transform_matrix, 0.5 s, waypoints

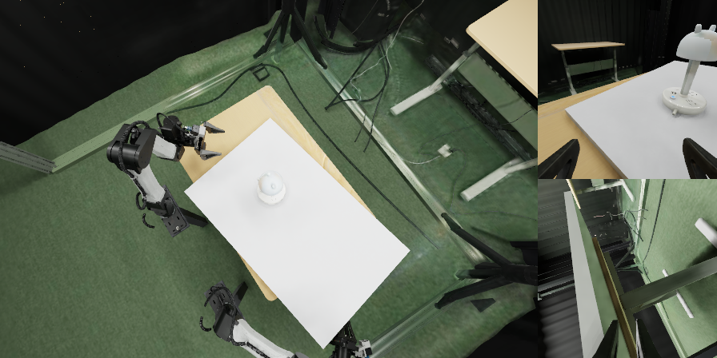R 349 -517 -18, 73 61 -29, -37 0 -93, 17. L 326 318 122, 78 -63 -3, -63 -78 1, 94. Camera 266 -119 1051, 14 21 -97, 83 -56 0
right matrix: 0.570 -0.367 0.735 0.349 -0.790 -0.002 0.613 -0.517 -0.223 -0.930 -0.291 -0.018; gripper: 0.017
left matrix: 0.034 -0.628 0.777 0.326 -0.009 -0.778 -0.629 0.318 0.999 0.014 -0.032 0.122; gripper: 0.094

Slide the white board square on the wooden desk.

right matrix: 0.578 -0.429 0.694 0.341 -0.742 0.078 0.666 -0.465 -0.340 -0.900 -0.273 0.001; gripper: 0.016
left matrix: 0.040 -0.616 0.787 0.328 -0.007 -0.788 -0.616 0.320 0.999 0.019 -0.036 0.121
